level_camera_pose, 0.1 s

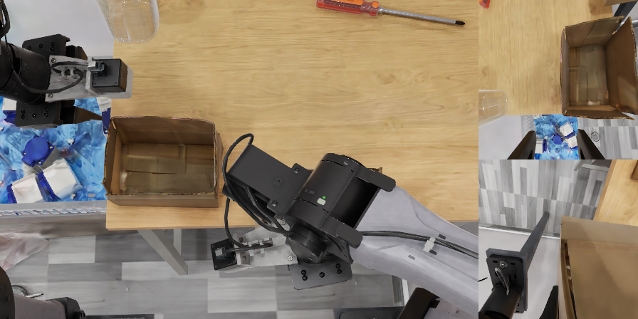R 86 744 106, 4 100 -1, -18 2 98, 6. L -182 693 288, 51 86 11, -4 15 -99, 42. Camera 858, 0 96 29, 100 0 0
R521686277504600499482502598006 L454673322551586511496515401042

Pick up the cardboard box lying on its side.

R523688288503600500477500597000 L456672322552584512496517401043
